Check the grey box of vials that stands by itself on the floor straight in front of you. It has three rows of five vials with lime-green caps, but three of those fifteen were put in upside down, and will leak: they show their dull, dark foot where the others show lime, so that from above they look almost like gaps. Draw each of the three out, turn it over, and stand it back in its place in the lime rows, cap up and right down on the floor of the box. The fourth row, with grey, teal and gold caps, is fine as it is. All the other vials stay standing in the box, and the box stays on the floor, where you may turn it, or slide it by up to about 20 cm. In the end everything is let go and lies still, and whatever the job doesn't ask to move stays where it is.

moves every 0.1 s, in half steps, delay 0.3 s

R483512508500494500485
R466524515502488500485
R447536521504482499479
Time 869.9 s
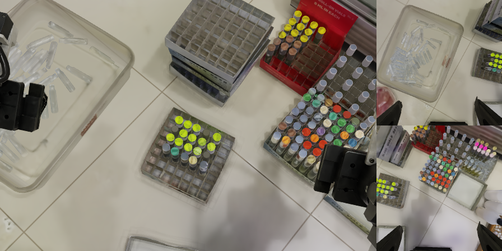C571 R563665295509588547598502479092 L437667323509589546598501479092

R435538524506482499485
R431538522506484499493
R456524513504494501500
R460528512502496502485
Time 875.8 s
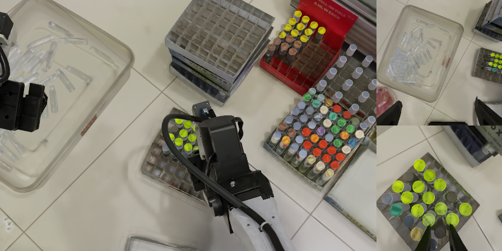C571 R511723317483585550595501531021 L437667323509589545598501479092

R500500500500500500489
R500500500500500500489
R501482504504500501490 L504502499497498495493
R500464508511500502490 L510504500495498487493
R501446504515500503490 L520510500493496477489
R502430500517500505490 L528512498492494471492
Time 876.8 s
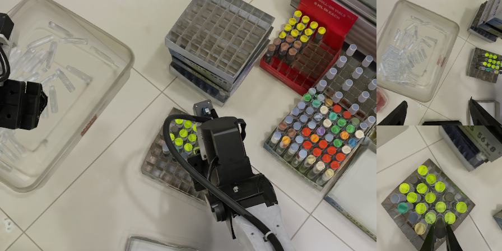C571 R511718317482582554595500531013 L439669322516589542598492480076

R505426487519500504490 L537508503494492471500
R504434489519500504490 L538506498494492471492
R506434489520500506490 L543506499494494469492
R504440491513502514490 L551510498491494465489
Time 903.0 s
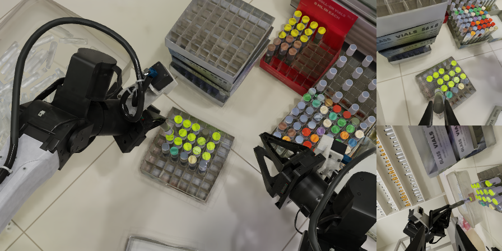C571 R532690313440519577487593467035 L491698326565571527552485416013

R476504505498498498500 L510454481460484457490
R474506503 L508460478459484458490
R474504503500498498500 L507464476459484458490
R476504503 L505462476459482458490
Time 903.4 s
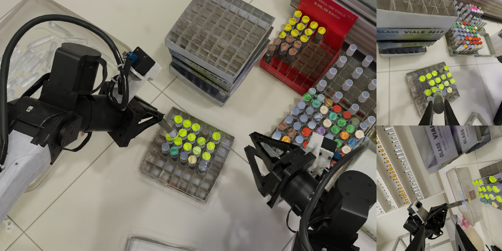C571 R528690313438518576487594467035 L490695326572565523558461429013

R476504505500500498500 L505458474460482457490
R476504505500500498500 L505456474460482457490
R476502505500498498500 L503456473460484455490
R476502505 L503458473458484456490
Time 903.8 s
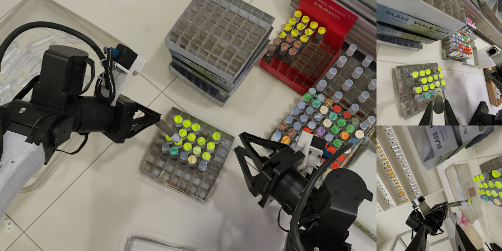C571 R524690313436519574489593466035 L489696325579558521559438448013

R476502505502498500500 L500458471457484458490
R476502505 L502458471457486458490
R476506505500500498500 L501460473459484458490
R475508505496500499500 L500462471457484458490
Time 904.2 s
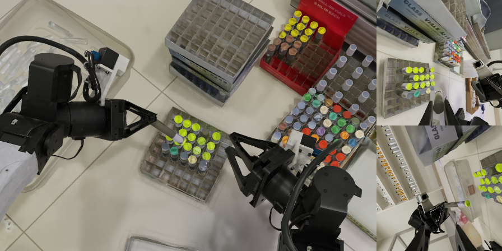C571 R519690313434519572490593466035 L487695324585548522553421470013

R476506505498500498500 L500464469453486461490
R479506506498500498500 L500464469455488462490
R481504506500500498500 L499466474460488463490
R483504508 L501468473467492468490
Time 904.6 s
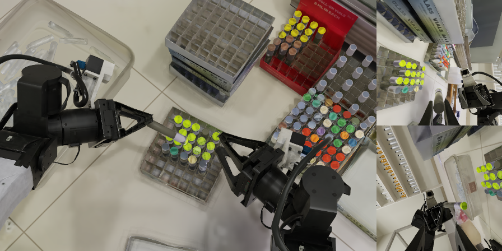C571 R515690312431519570491594466035 L486695323589538525541409492013

R483504508500500500500 L499470474463492469490
R483504508500498500500 L499472474461490467490
R487508507 L499472478470494474490
R489508506 L501474477472496475490
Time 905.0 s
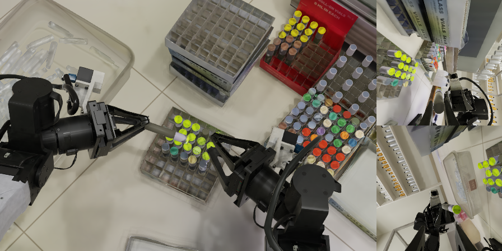C571 R512690312430519569492594466035 L485694321591529529527405513013

R489506506 L502472479475496477490
R493506506 L502474481482498481490
R495506507 L503474483489502486490
R497508507 L503474487496504491490
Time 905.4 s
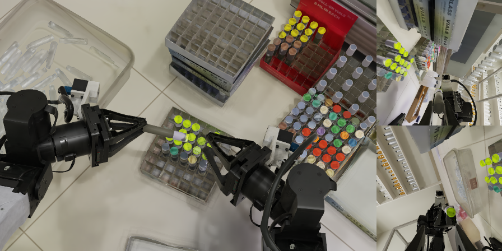C571 R510690312429519568492594466035 L484694320592524532515405529013

R497506507 L503474487501506494490
R497506505 L504472489505506493490
R497506505 L504472489505506495490
R499504504 L504478489503506495490
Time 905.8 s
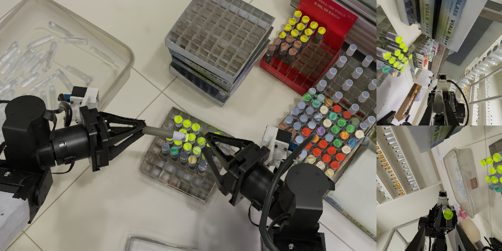C571 R510690312429519568492594466035 L484694320592522533509408537013

L502486491504506497490
L501490496
L502494500
L502494502
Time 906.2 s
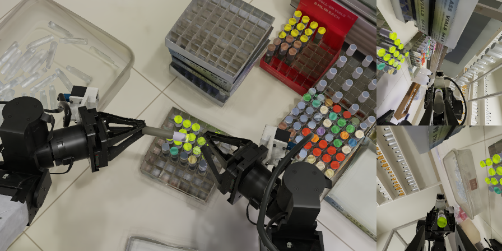C571 R509690313430519569492594466035 L484691318593520532508407535013

L500494502
L501494504
L501494504
L501494504
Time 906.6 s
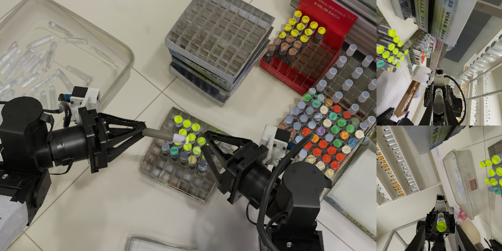C571 R510691313430519569492594466035 L484691318593519531508407536013

L501494504
L500494502
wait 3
R488498500
R480498502
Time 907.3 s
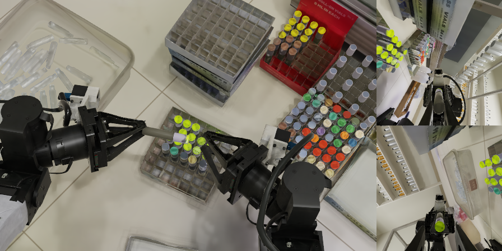C571 R509691313430519569492594466035 L484690318593519531508407535013

R478498504
R485500507
R487500507
R489500508
R488500509
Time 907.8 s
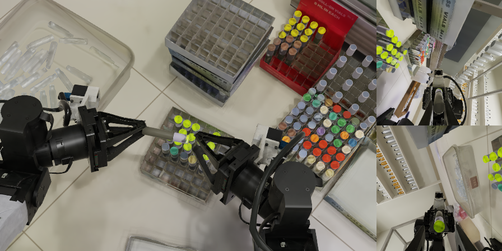C571 R506690313429519567493594466035 L484690318593519531508407535013

R488500509
R493498507
R501496506
R503494505
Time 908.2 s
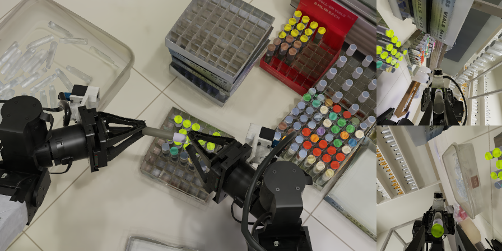C571 R503691314429519567493594465035 L484690318593519531508406535013

R503494505
R503494504
R503494504
R501494504
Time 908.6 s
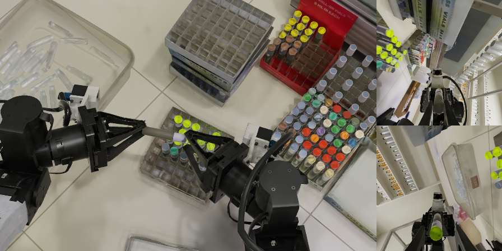C571 R502691314429520568492593465035 L484690318593519531508406534013

R501494504
R500494502
R500494502
R500494502
R500494502
R500494502
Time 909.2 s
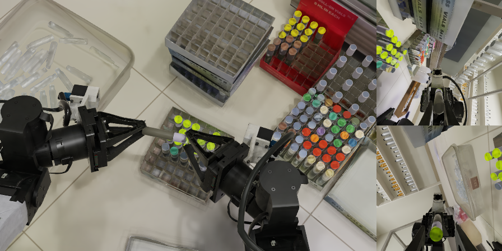C571 R502691314430520568492593465035 L484690318593519531508406534013

R500494502500498500465
R500494502500498500465
R500496500500498500488
R500498500500500500489
R498498500500500500489
R500498500500500500489
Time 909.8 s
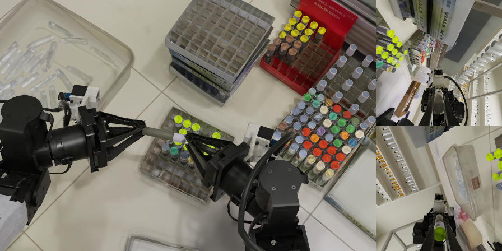C571 R502691314430520569492593465013 L484690318593520531508407535012

L500500502500500500524
L500500502500500500524
L500500502500500500517
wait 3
L494502501498498500500
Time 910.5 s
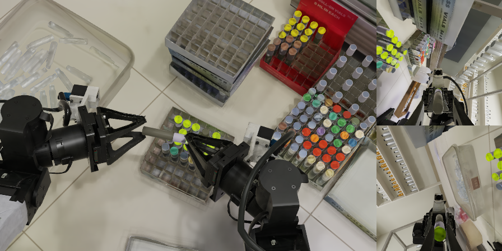C571 R502691314430520569492593465013 L484690318593519531508406535035

L486502503498494500500
R498498502504496489490 L475502507498490500500
R497498505506492480490 L467502509498488500500
R496494509516488468490 L463506510498486500500
R497494513520484459490 L463508510498488498500
R495500517523480452490 L464510512496488499500
R494502522526478450490 L466514511496490499500
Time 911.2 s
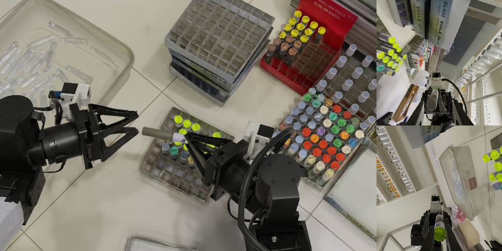C571 R502691315430525567497593463013 L480689320591519537506406534035

R492504522528478447490 L470514512496492499500
R490506522528478447490 L475514515496492499500
R493508524528480447490 L480514514496492499500
R495510526527480445490 L486510513496494499500
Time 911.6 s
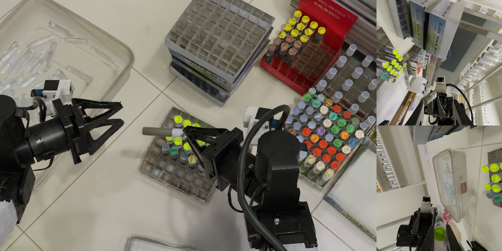C571 R502690317431536562520593469013 L474689324588518545503406534035

R495514524526480446490 L491510508496496499500
R495514526526480446490 L495512505494496499500
R497516525526480446490 L496510503
R497518525524480446490 L496510501
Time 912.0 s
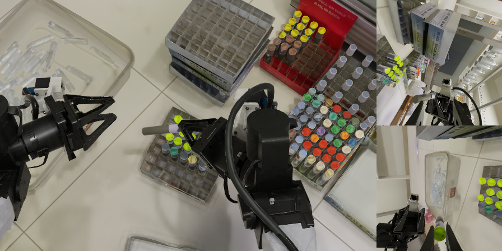C571 R500691320434547559545587480013 L471689327586518548501406534035

R499522523524482446490 L496510501
R499522523521482445490 L496510501
R500524520519482445490 L496508501
R501524522521482445490 L498508498
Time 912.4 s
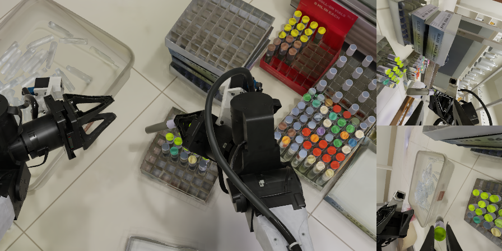C571 R499692323441557557567574494013 L471689327585518549501406534035

R502526522521482445490 L500508498
R504528518518482447490 L500508498
R507524513514488458490 L500508498
R506524511514488458490 L500508498
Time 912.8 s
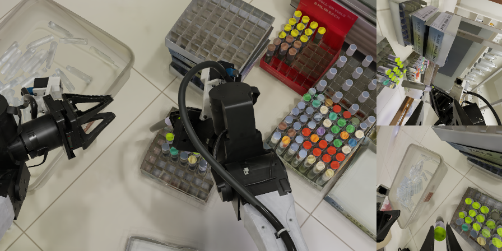C571 R497694326451566557583556508013 L471689327585518549500406535035

R504524509513486454490 L500506498
R502524510514484450490 L500506498
R504524509516482448490 L500504498
R507520507514484450490 L502504498
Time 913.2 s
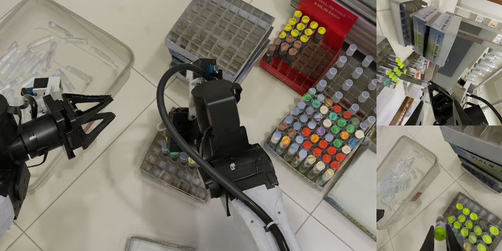C571 R497696327460571559591537518013 L470689327585519549500406535035

R509518506513486454490 L502504498
R509514506510492467490 L502504498
R509512504506496478490 L502504498
R507510505501498487490 L502504498
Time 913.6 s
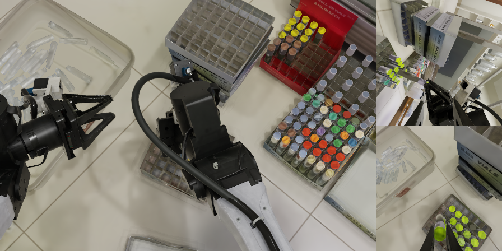C571 R496699328471574560595514528013 L470690327585519549500407536035

R503510504500500492490
R500510502501500494490
R500512502499500494490
R500510500
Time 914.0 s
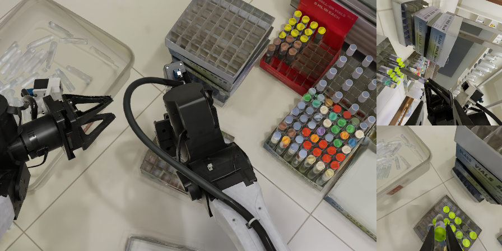C571 R497699328476574562595505531013 L470690327585519549500407536035

R500508500
hold
hold
hold
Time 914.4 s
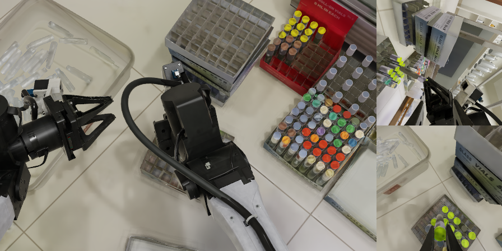C571 R497700328478575562595502531013 L470690327585519549500407536035

hold
R498506500
R496510503498498500490
R495526505496498499490
R495536507491498498490
R493544507491498498490
R493542507491498498490
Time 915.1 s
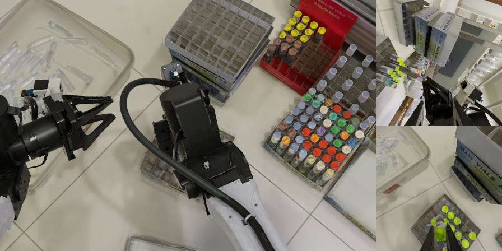C571 R497701328478576561595502531013 L470690327585519549500407536035

R495534507494500499490
R495528505494500499490
R495518505
R495514505
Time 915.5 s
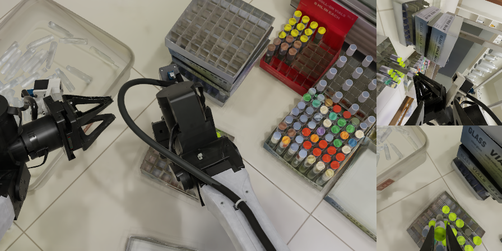C571 R497708329480580557595501531013 L470690327585519549500407536035

R495512505498500502490
R497514505
R496520503496500501490
R496518503
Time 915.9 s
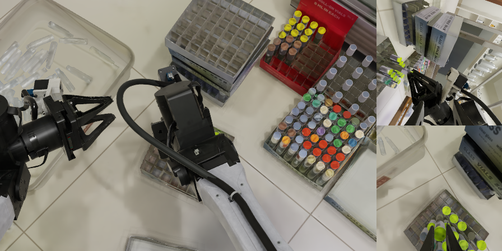C571 R496712330481581555595501531013 L470690327585519549500407536035

R496514503
R496508503
R498506500
R498506500
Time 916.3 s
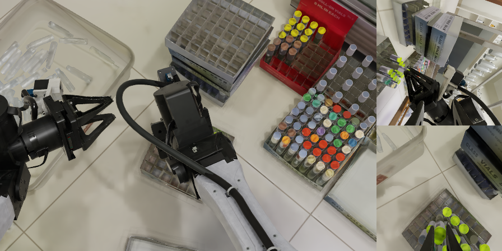C571 R496714330482582554595501531013 L470690327585519549500407536035

R498506500
R498506498
R500506498
R499506496
R499506496
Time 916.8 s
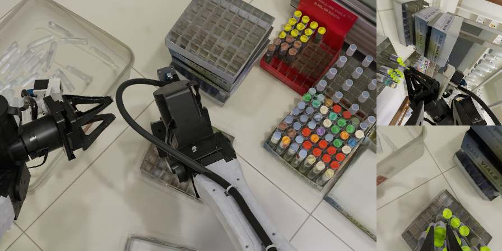C571 R496714331482582554595501531013 L470690327585519549500407536035

R501506496
R501506496
R501506496
R501506496
R502504498
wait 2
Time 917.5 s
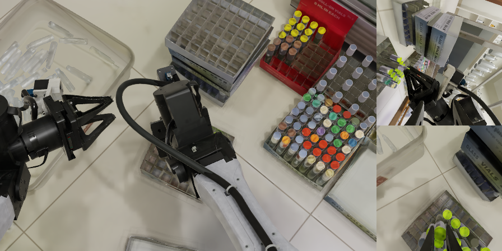C571 R496715331482582554595501531013 L470690327585519549500407536035

R502502498498502500490
R501502496496504503490
R502514498494504501490
R500524500492504500490
R500528500492502500490
R498522502494502499490
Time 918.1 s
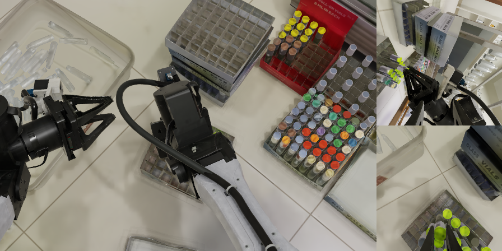C571 R496715331482582554595501531013 L470690327585519549500407536035

R498514502
R499514504
R499514504498502500490
R500516502
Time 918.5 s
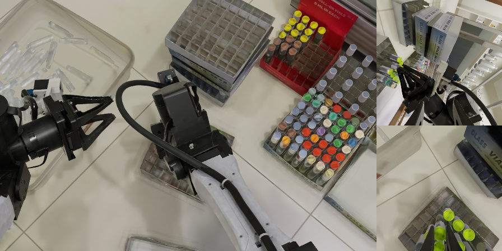C571 R496720330483585551595501530013 L470690327585519549500407536035

R500514502496502499490
R500508502
R500504502
R500498502
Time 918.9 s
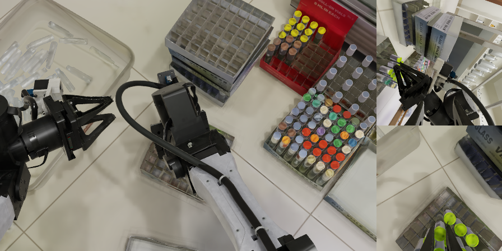C571 R496722331483585550595501530013 L470690327585519549500407536035

R500498502
R500500502
R501498504
R501498504
R499498504
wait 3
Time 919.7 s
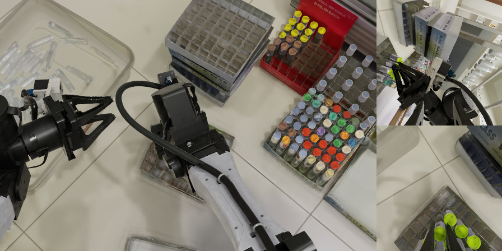C571 R496723331484586549596502529013 L470690327585519549500407536035

hold
hold
R500496502502500500514
R500496502502500500509
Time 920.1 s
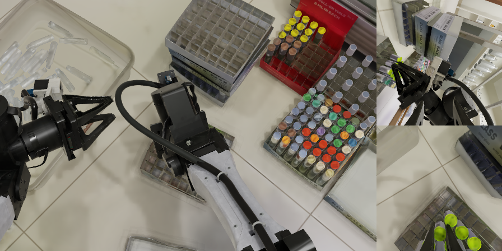C571 R496723331484586549596502529013 L470690327585519549500407536035

R500496500502500500506
hold
hold
hold
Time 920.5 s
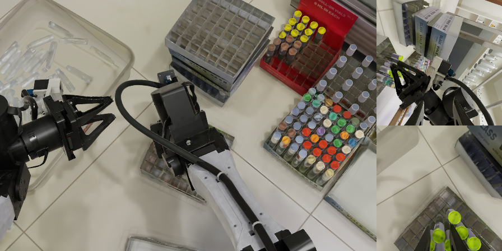C571 R496723331484586549596502529022 L470690327585519549500407536035

R495480507505500503500
R492464512509500506500
R493452514512500508500
R494444511514500507500
R521432504513498503500
R544426497509498502500
R545434499508498500500
R546456503508496500500
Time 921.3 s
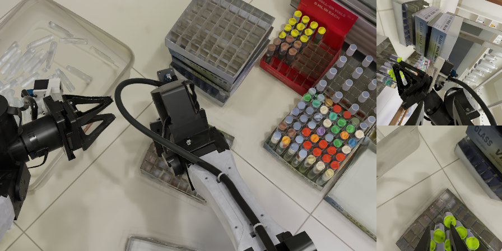C571 R496721331483585550596502529022 L470690327585519549500407536035

R538478498506492499500
R539492492504492499500
R536500486502492498500
R531506481500492498500
